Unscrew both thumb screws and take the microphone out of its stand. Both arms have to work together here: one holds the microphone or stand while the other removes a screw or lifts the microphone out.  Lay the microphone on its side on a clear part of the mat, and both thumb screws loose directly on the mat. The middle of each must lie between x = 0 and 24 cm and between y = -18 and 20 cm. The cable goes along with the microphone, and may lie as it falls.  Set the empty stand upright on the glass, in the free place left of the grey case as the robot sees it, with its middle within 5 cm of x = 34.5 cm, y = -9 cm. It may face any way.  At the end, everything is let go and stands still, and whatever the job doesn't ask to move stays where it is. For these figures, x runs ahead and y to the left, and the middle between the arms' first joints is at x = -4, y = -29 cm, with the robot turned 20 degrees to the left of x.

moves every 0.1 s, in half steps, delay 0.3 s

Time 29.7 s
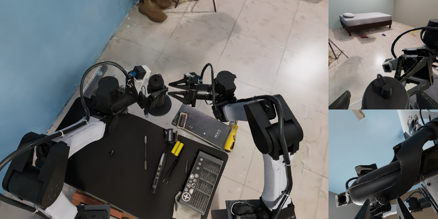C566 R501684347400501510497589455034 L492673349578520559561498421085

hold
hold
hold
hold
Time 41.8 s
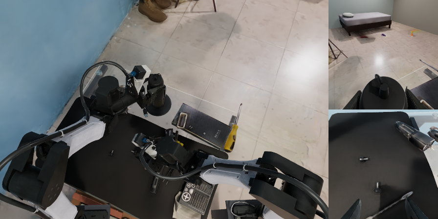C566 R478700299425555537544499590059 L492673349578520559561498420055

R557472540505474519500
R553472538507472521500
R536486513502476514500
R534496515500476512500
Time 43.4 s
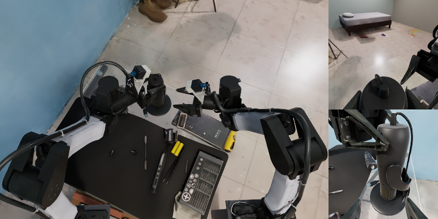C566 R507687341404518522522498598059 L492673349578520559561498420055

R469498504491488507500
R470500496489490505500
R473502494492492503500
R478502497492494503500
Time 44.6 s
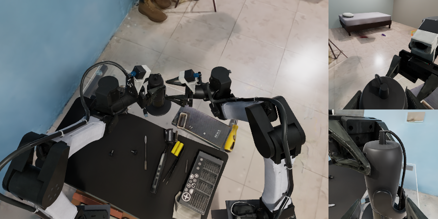C566 R498685347401508511511498599059 L492673349578520559561498420055

R500508500494500499500
R500510500492500499500
R500508500494500499500
R500506500
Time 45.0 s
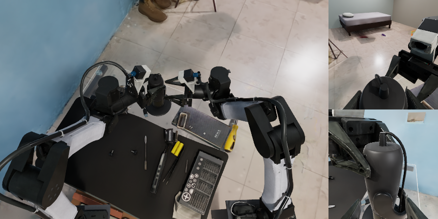C566 R497685347401508511511499599059 L492673349578520559561498420055

hold
hold
hold
hold
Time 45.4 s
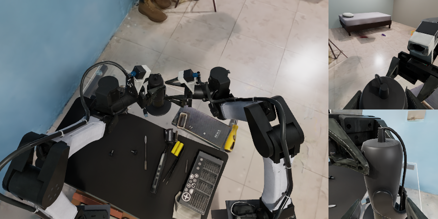C566 R497686347401508511511501599059 L492673349578520559561498420055

R500500500500500500460
R500500500500500500460
R500500500500500500462
R500500500500500500473
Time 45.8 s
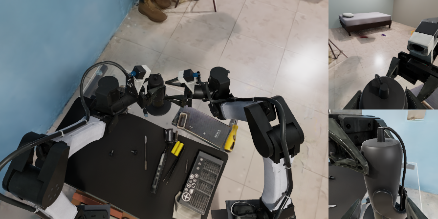C566 R497686347401508511511502599059 L492673349578520559561498420055

R500498500500500500473
R500500500500500500473
R500502500 L500482500
R500506500 L500462500
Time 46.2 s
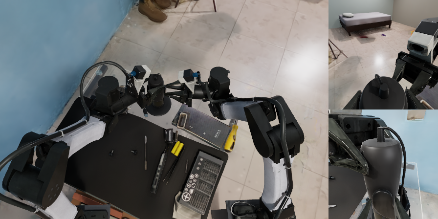C566 R497686347401508511511502599028 L492673349578521559561498420055

R502506500 L502442500
R505506505 L504424501506500499490
R507506505 L503414476508502501490
R507506507 L503402452510500501490
R514504514500506500490 L498406431509502505490
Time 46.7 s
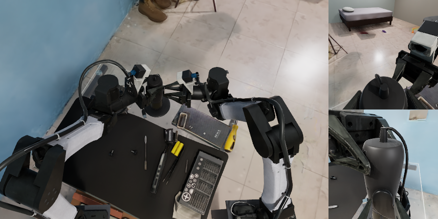C566 R496686345401508509509501600028 L491673348576526559562495422055

R523506525500512498490 L498410415511504506490
R531508541500518498490 L502414415514508504490
R536510556496528497490 L484428425507506505490
R531506549502524498490 L461454448500498514490
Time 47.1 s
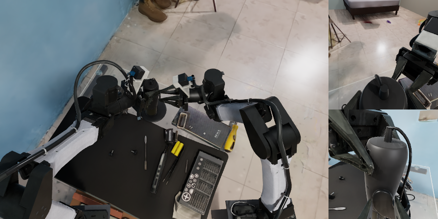C566 R492685340400507499499501600028 L487672342569538561568493427055

R508506517500510498490 L456468471502494514490
R489506490 L445468488504488517490
R488506484 L430468498501484518490
R490506486 L437466505502486514490
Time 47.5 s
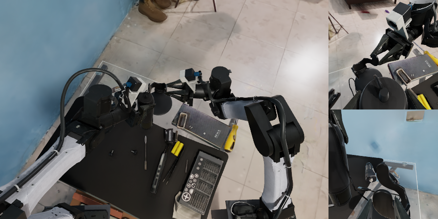C566 R498686348401508512512501599028 L483669328567548556567492426055

R490506486 L437454517506486515490
R490504486 L434448521506486515490
R492504487 L442442524508488513490
R492504487 L439442528508488513490
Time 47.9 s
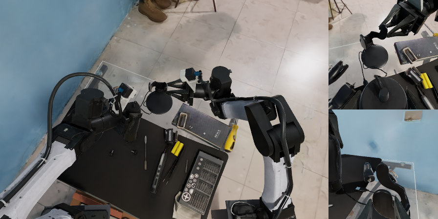C566 R499686348401508513513501599028 L472676322556564553574492433055

R494504487 L434450527504486517490
R495504489 L445452529506490513490
R497504492 L443462532502488514490
R499504492 L437476529495486518490
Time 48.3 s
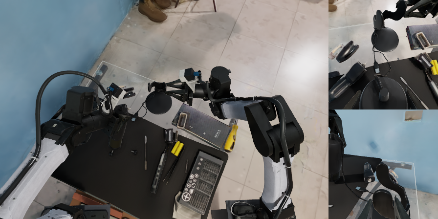C566 R498686348401508513513501599028 L462678320546574549579492439055

R499504492 L451478531498488514490
R499504492 L447486533495488518490
R499504492 L439492530489486519490
R499504492 L451486533496488514490
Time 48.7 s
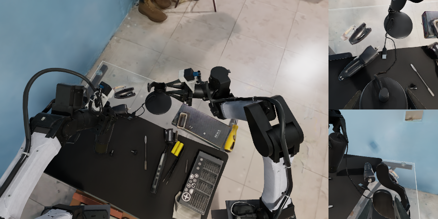C566 R498686348401508512512501599028 L450680319533584543585494448055

R499504492 L449494535494488515490
R499504492 L443498530488486516490
R499504492 L433512529479482519490
R499504492 L429520530477480521490
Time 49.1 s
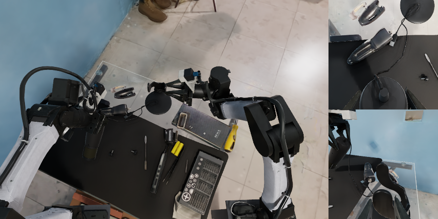C566 R498686348401508512512501599028 L442684318523591534589495454055

R499504492 L431524531477480519490
R499504492 L431526531477478519490
R499504492 L431532529473478518490
R499504492 L431536529473476516490
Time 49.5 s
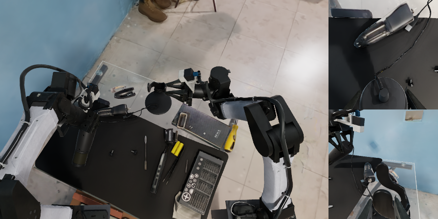C566 R498686348401508512512501599028 L432690316512598515593494464055

R499504492 L449522531486482512490
R499504494 L458520528490484511490
R499504494 L466518527492488511490
R499504492 L466524527491488509490
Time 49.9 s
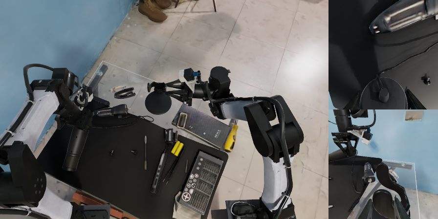C566 R498686348401508512512501599028 L423699316504600495597495475055

R499504494 L468520526493490509490
R499504494 L476516527497492508490
R499504494 L482512530503494507490
R499504494 L486510528503496505490
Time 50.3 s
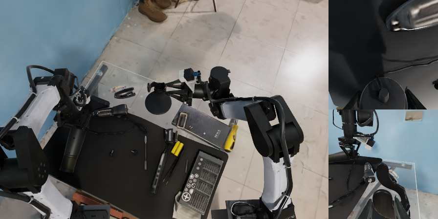C566 R498686348401508512512501599028 L418704315501599485598496480055

R501504494 L488512529505496505490
R499504494 L488514529505496505490
R499504494 L488516527503496505490
R501504494 L490520527
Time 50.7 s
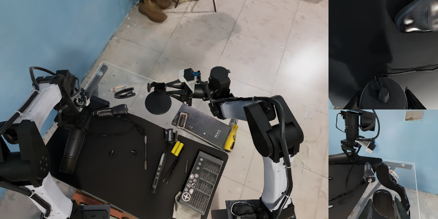C566 R498686348401508512512501599028 L417707315500598481598496481055

R501504494 L490518529504496503490
R501504494 L492512529506498503490
R501504494 L494510529508498501490
R501504494 L493506531508498501490
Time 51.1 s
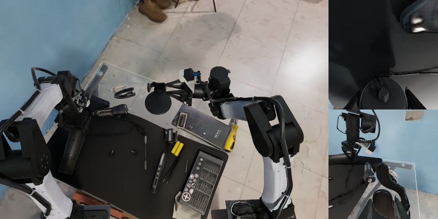C566 R497686348401508512512501599028 L417709314499598479598497482055

R501504494 L493506531508498501490
R501504494 L493506531508498501490
R501504494 L494504529510498501490
R501504494 L496500526510498501490
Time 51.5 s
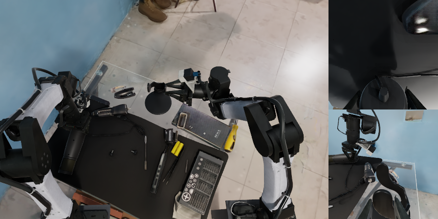C566 R497686348401508512512501599028 L416709314498597478598497482055

R501504494 L497496518506498501490
R501504496 L499496508
R501504496
R501504496 L501500496
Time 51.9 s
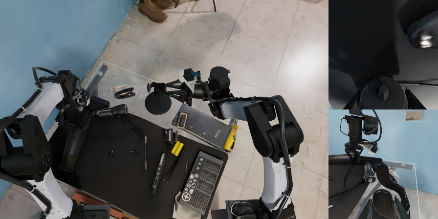C566 R497686348401508512512501599028 L416710317498598481598499483055

R501504496 L501500496
R501504496 L501500496
R501504496
R502504498
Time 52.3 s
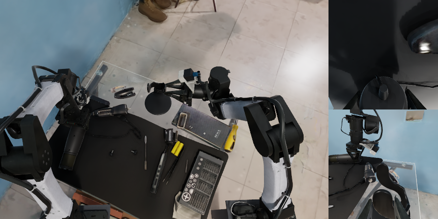C566 R497686348401508512512501599028 L416710318498598482599499483055

R502504498
R502504498
hold
R502504498
R502504498
R502504498498500500533 L500500500500500500526
R502504498498500500533 L500500500500500500526
R502500500500500500525 L500500500500500500521
R506480517508504503500
R505480519508506503500
R505480519508506503500
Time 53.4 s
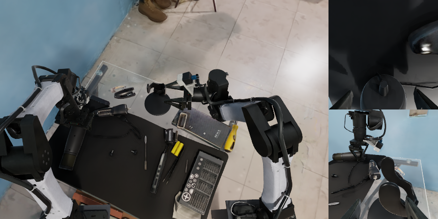C566 R497689345401509509509505599059 L416710319498598482599499484079

R528480516506506503500 L500470498
R551484511506504501500 L500440498
R568480504504506499500 L499418504506502499500
R578472495505506495500 L501406508514502498500
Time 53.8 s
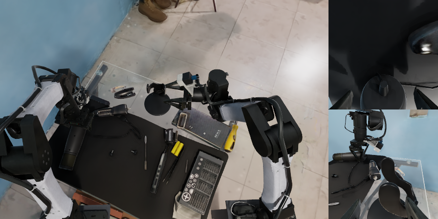C566 R497689345401509509509504600059 L416710318498598481599499484079

R554456490510504497500 L499420506516502498500
R548432489519504495500 L499410508525502497500
R547434484516508490500 L501410504527502496500
R551434485518510488500 L504408503527502496500
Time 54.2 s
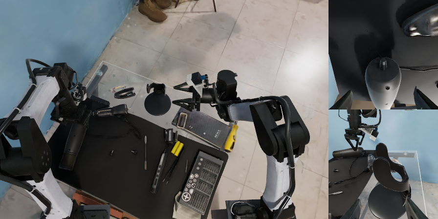C566 R505692345401512511513511599059 L415702318498598479599499484079

R539440495523508493500 L506428503523504495500
R533450499521508493500 L506438501521504495500
R531464496514510490500 L507446497519504495500
R531464496514512490500 L507444497519504495500
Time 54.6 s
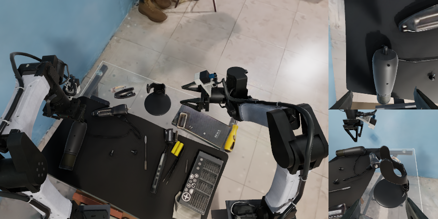C566 R513685342403518514516510598059 L415690319498600490599500485079

R528458502517510492500 L507444497519506497500
R526460502515510492500 L506450499517506496500
R524466501513508494500 L505456497515506496500
R522466503515508494500 L505458497515504496500
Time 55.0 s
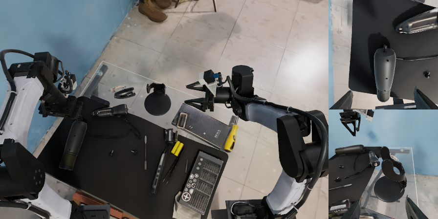C566 R516683341404522516519509598059 L415684320500600497599500486079

R522466501513508494500 L505458497515504496500
R522466501513508494500 L507456497515504496500
R520466503513508496500 L507460497514506498500
R516470502515506496500 L507466495510506497500
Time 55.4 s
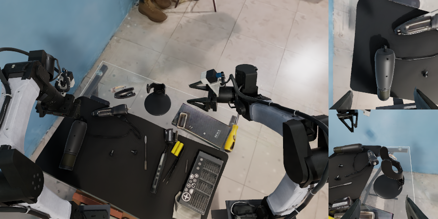C566 R518681341405524518521508598059 L415681320500600501599500485079

R514474502512506498500 L507472495508506497500
R512476502510506497500 L507476495508504497500
R512476502510504497500 L505476495508504497500
R512476502510504497500 L505476493506504499500
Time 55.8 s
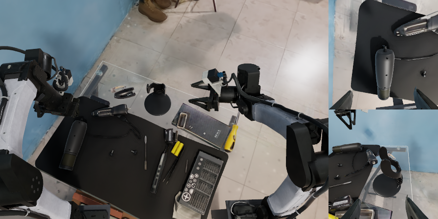C566 R520680341405525520522506597059 L415678320501600504599500485079

R508480501508504499500 L505480495506504499500
R504490501 L502490498
L502496500
hold
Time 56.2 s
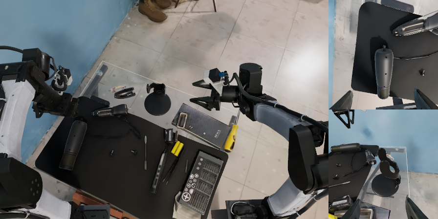C566 R521677341406525522523503597059 L415676320502600506599499484079

hold
hold
hold
hold
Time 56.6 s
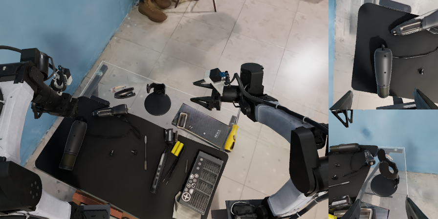C566 R521677341406526523524502597059 L416675319502600507599499483079

hold
hold
hold
hold
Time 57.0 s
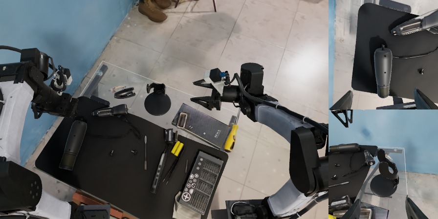C566 R521677341406526523524502597059 L416675319502600507599499483079

hold
hold
hold
hold
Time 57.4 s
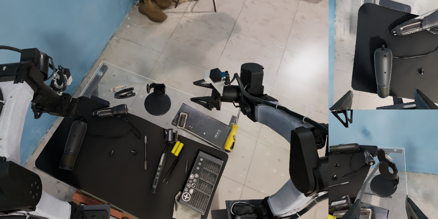C566 R521677341406526523524502597059 L416675319502600507599499483079

done
